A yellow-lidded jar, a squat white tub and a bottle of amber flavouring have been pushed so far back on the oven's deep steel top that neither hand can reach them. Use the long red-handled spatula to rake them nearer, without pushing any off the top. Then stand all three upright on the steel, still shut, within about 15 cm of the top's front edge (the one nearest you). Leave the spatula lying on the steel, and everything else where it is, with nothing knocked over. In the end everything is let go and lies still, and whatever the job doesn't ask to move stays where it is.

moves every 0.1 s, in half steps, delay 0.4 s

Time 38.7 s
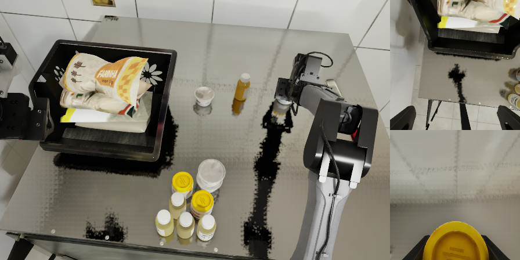C554 R588666414514569571598500481056 L428601322498590543600501502092

R492536483488500502490
R495510485490500502490
R497484486492500502490
R501450473494500501490
R506418460498502500490
R513404432500506500490
R520390406502510500490
R531390379508516498490
R543388371514522497490
R558388364521528494490
R566386370527532492490
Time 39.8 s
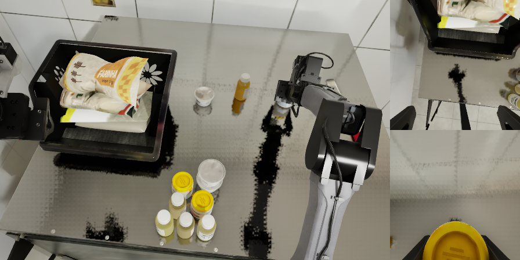C554 R586666406513574566598500481056 L428601322498590543600501502092

R567384378531532490490
R564384381533532489490
R564382385534532487490
R562384385536532487490
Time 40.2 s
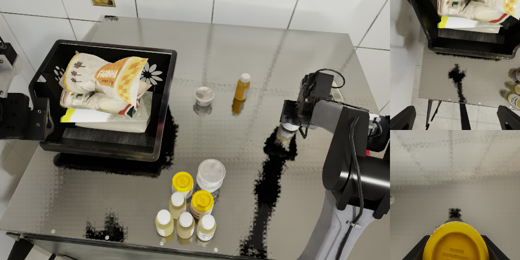C554 R589666379517579558596499473056 L428601322498590543600501502092

R562390383536532485490
R559400380534532485490
R559408378530530486490
R556414374528528486490
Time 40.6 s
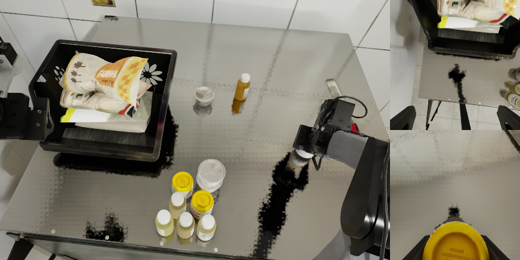C554 R594663354525580555592499461056 L428601322498590543600501502092

R551424369524526487490
R542436363518522488490
R530456376514516489490
R520470390512510489490
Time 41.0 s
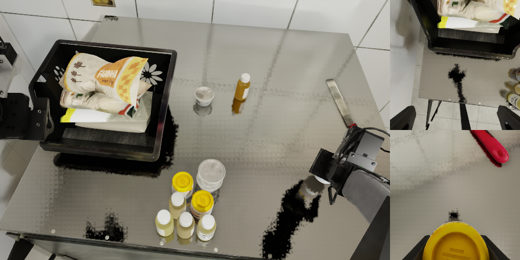C554 R602658331536576554584499445056 L428601322498590543600501502092

R511500422510502490490
R506518448510496490490
R502522481512492487490
R511510504516492480490
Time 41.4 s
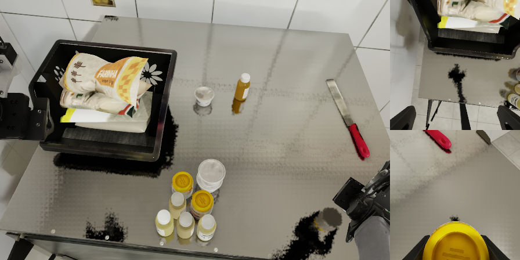C554 R609656308546574549573500432056 L428601322498590543600501502092

R524488520520492476490
R526486519518494476490
R518494511514496481490
R511504506511498485490
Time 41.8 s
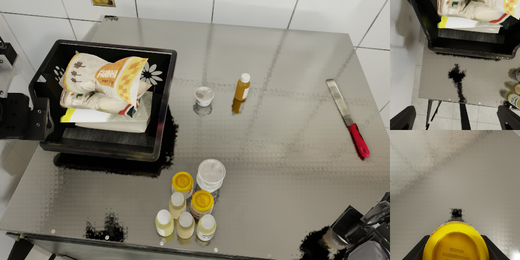C554 R607666300543577547573502432056 L428601322498590543600501502092

R504502499508500490528
R499500496505500495528
R499490496505500493519
R513468503509500486500
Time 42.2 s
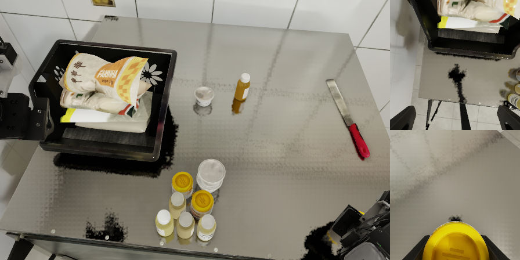C554 R610667302547572552574500433056 L428601322498590543600501502092

R515466505509500486500
R513466505509500486500
R513468505509500486500
R511474504508500488500
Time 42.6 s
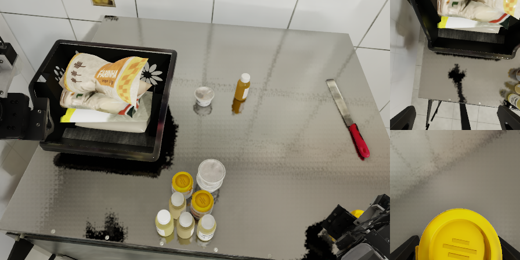C554 R608671301544574550574501433083 L428601322498590543600501502092

R507484505507500493500
R505490503
R503494504
R503494504
R500496502
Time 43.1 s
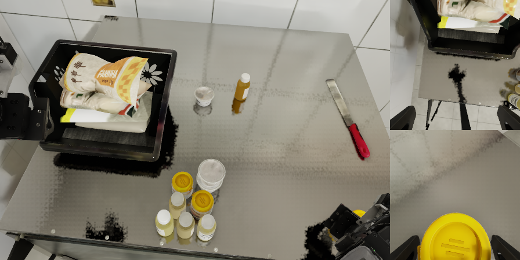C554 R609668301548571552574500433083 L428601322498590543600501502092

R500498502
hold
hold
hold
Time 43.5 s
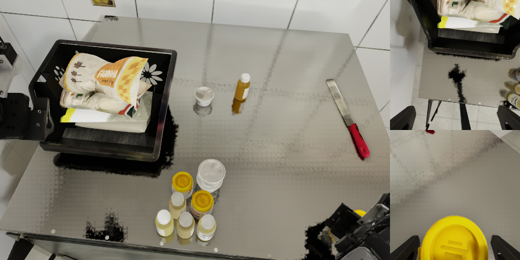C554 R610667301548570553574500433083 L428601322498590543600501502092

R500484502
R502466502
R500438510
R500414518498498502500
R485424538497494505500
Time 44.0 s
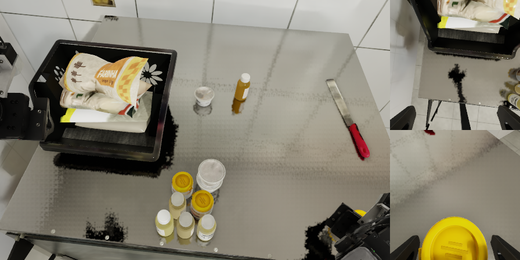C554 R610667302549569553574500433083 L428601322498590543600501502092

R467450550494490509500
R439488572488486513500
R430502588488486513500
R428502607489484508500
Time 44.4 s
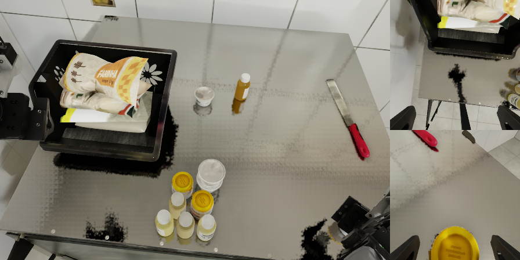C554 R611654306550564557576498435083 L428601322498590543600501502092

R435496613493488506500
R441484622498488500500
R445474632504488497500
R444472638505488497495
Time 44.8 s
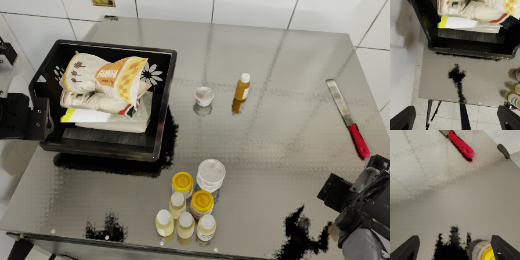C554 R595654323533571562588500453083 L428601322498590543600501502092

R443472640505486497495
R439474643505486497500
R435478642504484497500
R433482642504482497500
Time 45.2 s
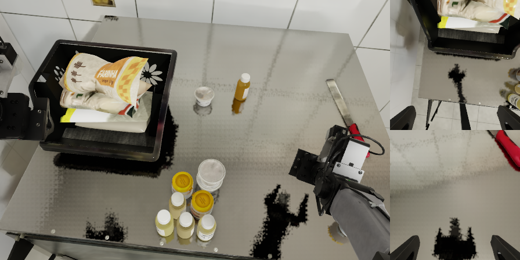C554 R582654343522573565595500468080 L428601322498590543600501502092

R431486641502480498500
R428490637500478498500
R421496634498476498500
R420506620493474497500
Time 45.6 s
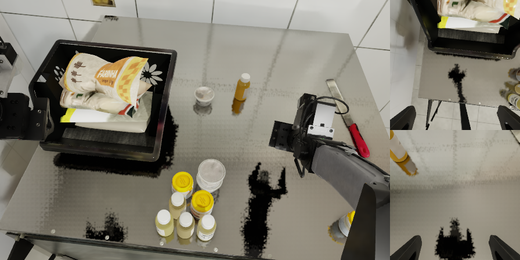C554 R569651366512571569598500482078 L428601322498590543600501502092

R422514610489472498500
R436522578485476499500
R452526555485482499500
R471530520485488497500
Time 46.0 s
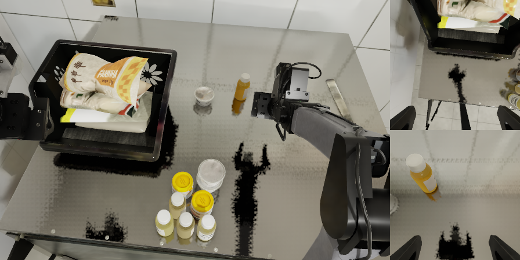C554 R558647390504568573600500495078 L428601322498590543600501502092

R483530506485494497500
R487530497487496498500
R490528500489498498500
R490526500489498498500
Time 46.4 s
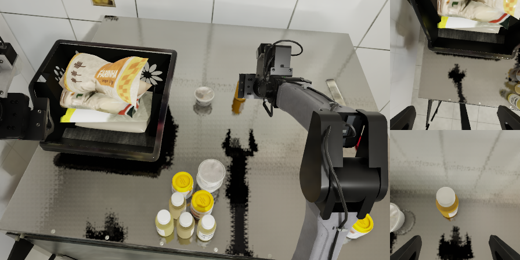C554 R552647399498569573600500503078 L428601322498590543600501502092

R490526500491498498500
R492524500491498498500
R496516499494498499500
R500504500
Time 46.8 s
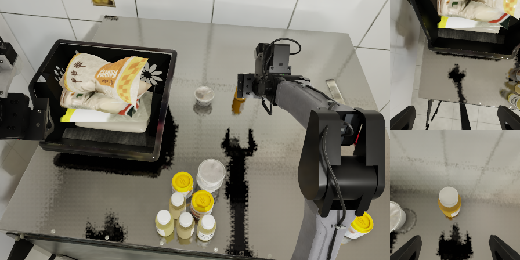C554 R551647399497570572600500503078 L428601322498590543600501502092

R502496502
R502496502
R502496502
R502496502
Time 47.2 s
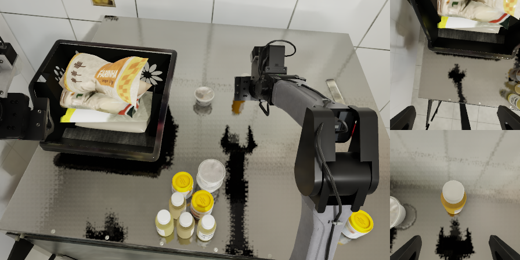C554 R550651399497573568600500505078 L428601322498590543600501502092

R502496502
R502498502
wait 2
R499512515
R496526529
R494550550
R494570562
R493572567
R493564567
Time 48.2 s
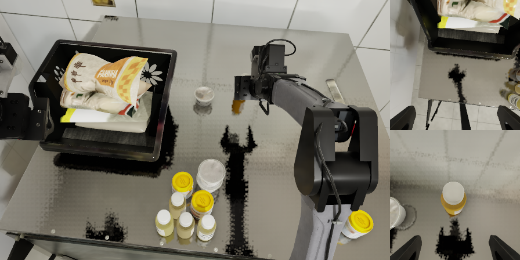C554 R550652401497573569600500505078 L428601322498590543600501502092

R493540555506500501500
R493524544508500500500
R493508528508500500500
R494500520508500500500
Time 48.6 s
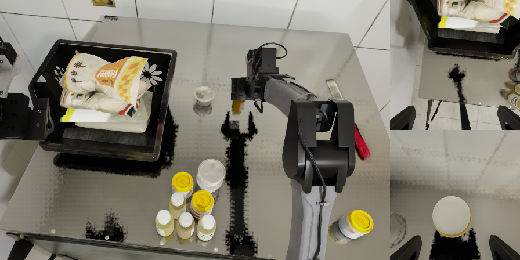C554 R550665411497575566600500505078 L428601322498590543600501502092

R494498511506500501500
R494498511
R494500511
R494500511
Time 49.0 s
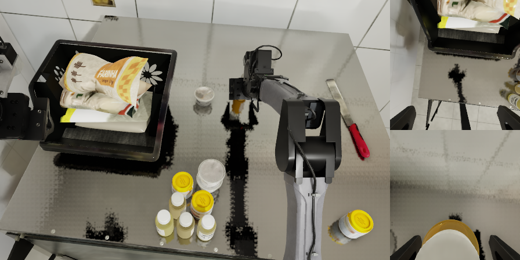C554 R550667414497574567600500505078 L428601322498590543600501502092

R493502507
R495502505
R495502503
hold
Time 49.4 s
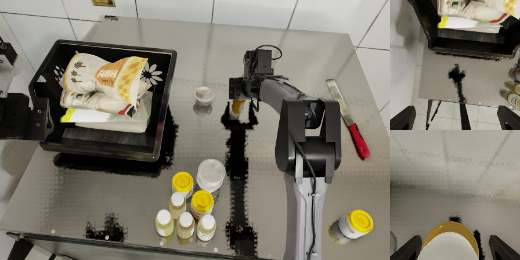C554 R549666415497573568600500505078 L428601322498590543600501502092

hold
hold
hold
hold
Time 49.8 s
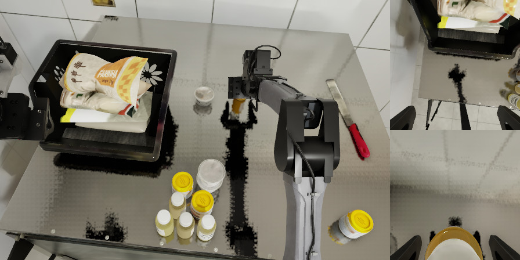C554 R549667415497572569600500505078 L428601322498590543600501502092

R502498500500500500493
R502498500500500500493
R502500500500500500486
R502500500500500500486
R502498500500500500486
R502500500500500500486
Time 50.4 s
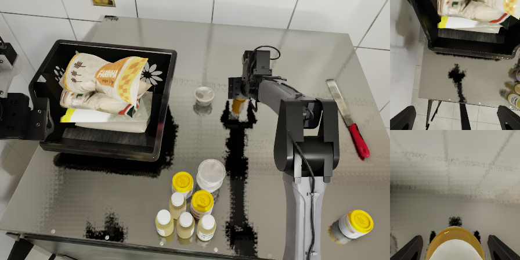C554 R549667415497572569600500505070 L428601322498590543600501502092

R502500500500500500486
R502500500500500500486
R502500500500500500486
R502500500500500500486
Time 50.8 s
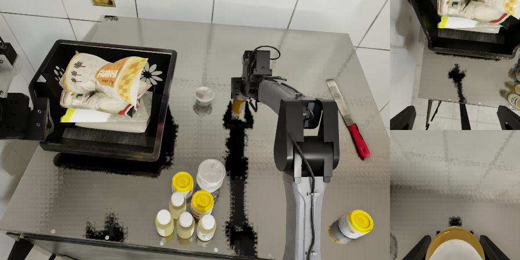C554 R549667415497572569600500505050 L428601322498590543600501502092

R502500500500500500493
R502500500500500500493
R502500498500500500493
R500500498
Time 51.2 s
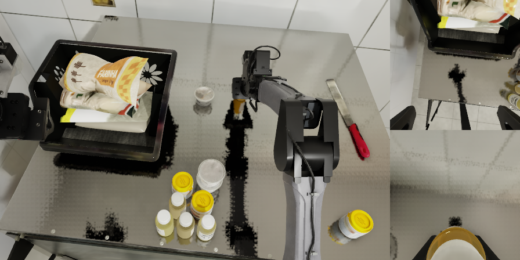C554 R548667415497572569600500505041 L428601322498590543600501502092

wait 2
R501482496
R502466491
R509438472500502500490
R513410453
R521398420500508500490
R529390400502510500490
R541404379506516499490
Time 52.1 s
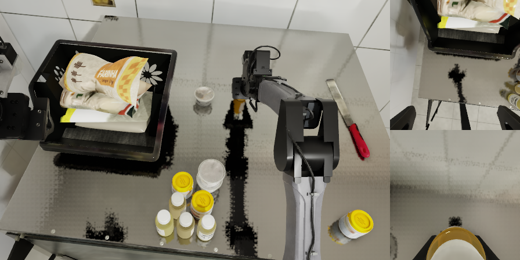C554 R548667415497572569600500505041 L428601322498590543600501502092

R553424369508522500490
R562442363510526500490
R565446368514528499490
R564444373516528497490
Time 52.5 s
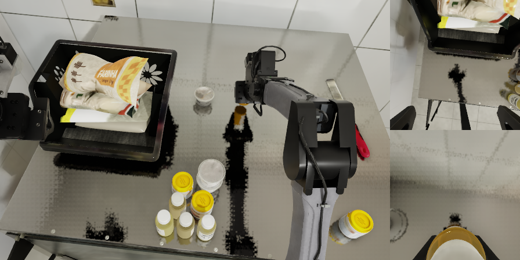C554 R550659396497576565600500504041 L428601322498590543600501502092

R562440375518528496490
R560442375518528496490
R562448371516528497490
R561458367514528497490
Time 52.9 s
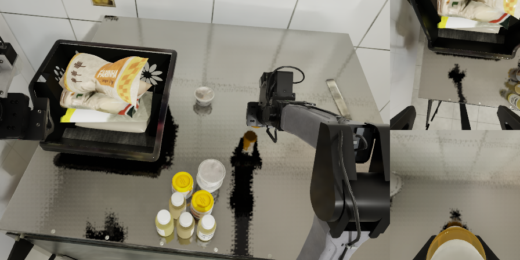C554 R557659374503578562600500495041 L428601322498590543600501502092

R562466363512528498490
R558476355507528496490
R557484350504526497490
R552494345498526498490
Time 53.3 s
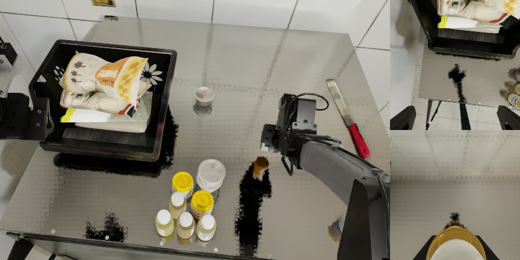C554 R566653350511575565599500483041 L428601322498590543600501502092

R549502339494524499490
R535520352492516500490
R524536365488510502490
R506566397486502503490
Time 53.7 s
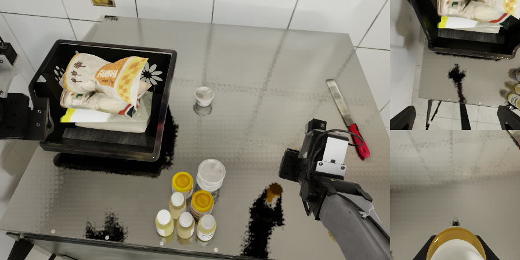C554 R575649331521571568595501469041 L428601322498590543600501502092

R495584424487496505490
R485588454489490504490
R483574477495488503490
R488550492500490500490
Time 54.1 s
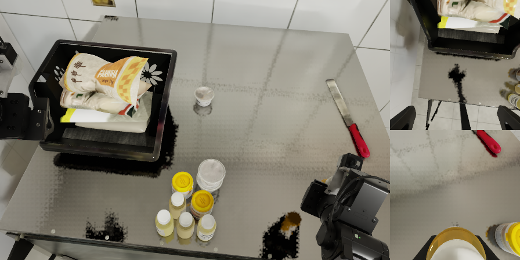C554 R585649310532569564589500455041 L428601322498590543600501502092

R497528505505492495490
R502516510509494492490
R504516511509496492490
R504514507507498494534
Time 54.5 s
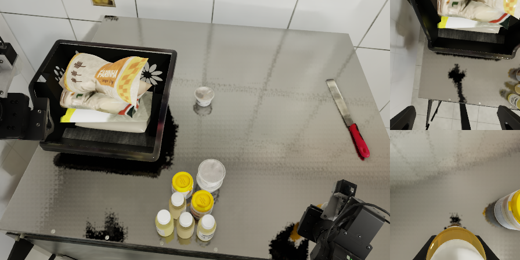C554 R582664303527576560591501458041 L428601322498590543600501502092

R502506508505498497534
R501498506505498497523
R498504502
R496506499
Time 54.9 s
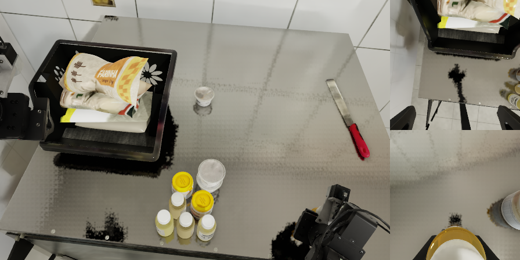C554 R582667303528574561591500459052 L428601322498590543600501502092

R495508497
R495508497
R497508496
hold
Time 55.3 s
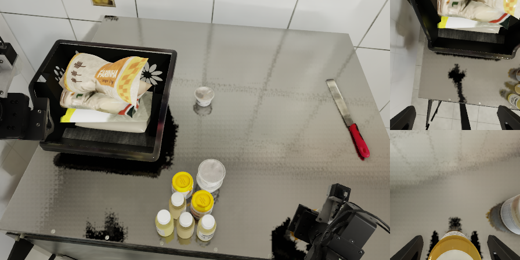C554 R583666305529572563591500459075 L428601322498590543600501502092

hold
hold
hold
hold
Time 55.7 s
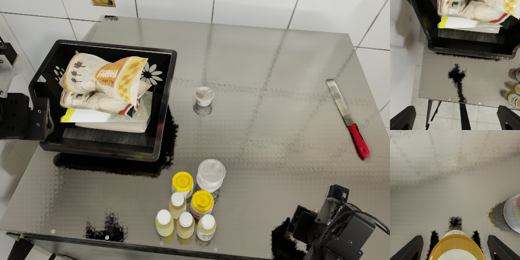C554 R582667304528573563591500459075 L428601322498590543600501502092

hold
hold
R500482500
R500466502
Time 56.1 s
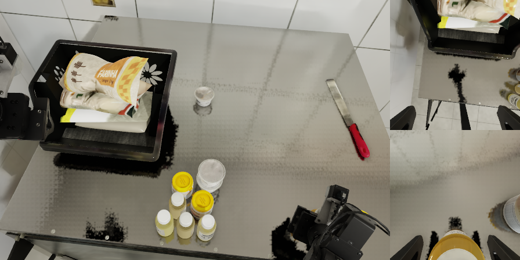C554 R582667304528572563591500459075 L428601322498590543600501502092

R500426502
R501390504
R501360506
R496362499495500503500
R484394499489498506500
R473428506486496509500
R454470526482492512500
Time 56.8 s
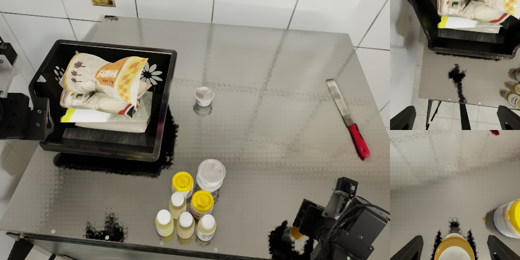C554 R584651307530569566591499459075 L428601322498590543600501502092

R450488543484494509500
R439496574489492506500
R438494594494494501500
R438484617502494500500
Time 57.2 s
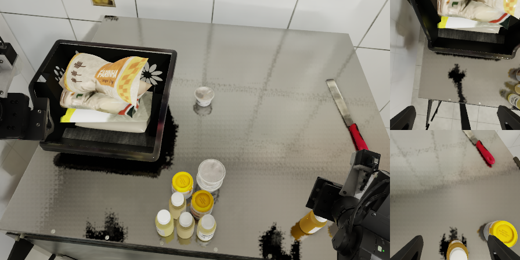C554 R581634311525569568594499467075 L428601322498590543600501502092

R439476633507494496500
R439474641514494497500
R433476644516492497500
R431482645516490499505
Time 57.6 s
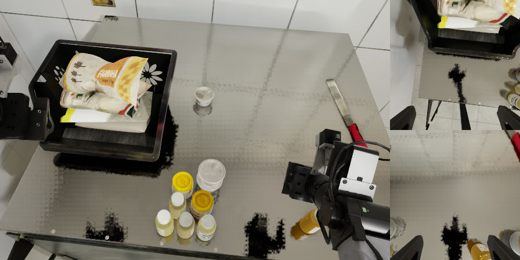C554 R566639323511577563598500482075 L428601322498590543600501502092

R427488645514488499505
R423498644514486499505
R419504643512484500500
R416512641510482500500
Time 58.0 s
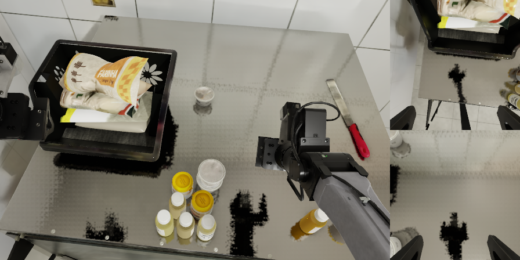C554 R554642343505578563600499494077 L428601322498590543600501502092

R414520640510478500500
R411528634508476500506
R406536631506474501506
R408538621506474501507
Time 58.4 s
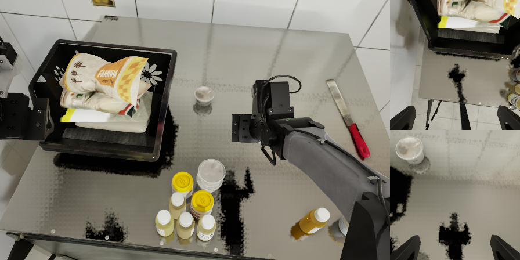C554 R542646363498577564600499503081 L428601322498590543600501502092

R412540612504474501500
R429534584504478499500
R444528564502482500500
R462518534500488498500
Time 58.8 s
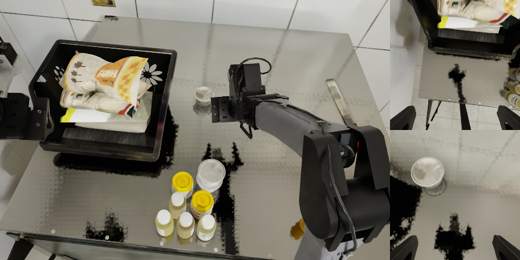C554 R528654386489575565599500516089 L428601322498590543600501502092

R473512520500492498500
R479510508
R481514506
R481512506
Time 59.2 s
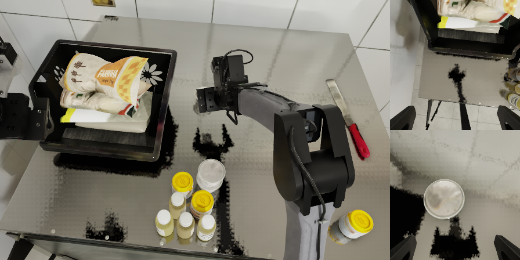C554 R522657395484574565597500523090 L428601322498590543600501502092

R481514506
R486514503
R493514497
R501510496
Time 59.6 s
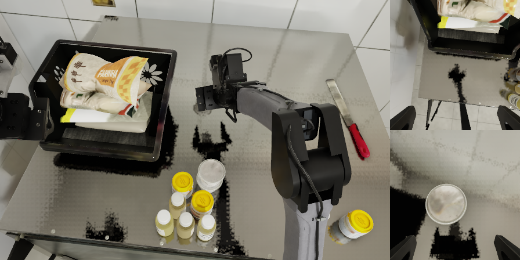C554 R521656396484574566597499525090 L428601322498590543600501502092

R504506497
hold
hold
hold
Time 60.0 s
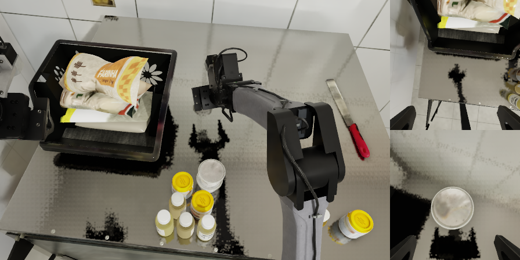C554 R519658396483574565597499526090 L428601322498590543600501502092

R496514511
R490526522
R485544538
R479558547
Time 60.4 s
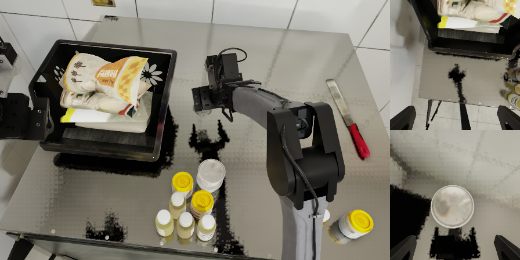C554 R519658396483575564597499526090 L428601322498590543600501502092

R480556551
R482550551
R486532542
R489518535505500503500
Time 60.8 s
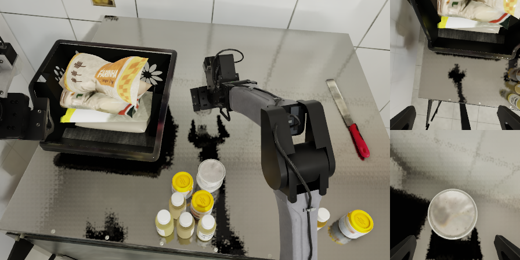C554 R518665401483576563596499526090 L428601322498590543600501502092

R492504522505500503500
R494498511
R499498504
hold
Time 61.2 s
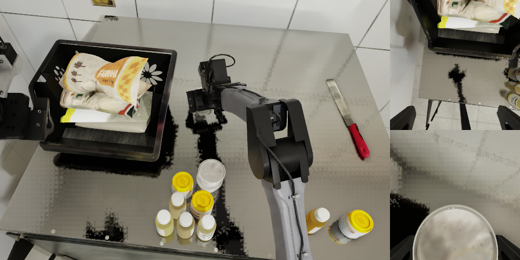C554 R516673407483576562596499527090 L428601322498590543600501502092

hold
hold
hold
hold
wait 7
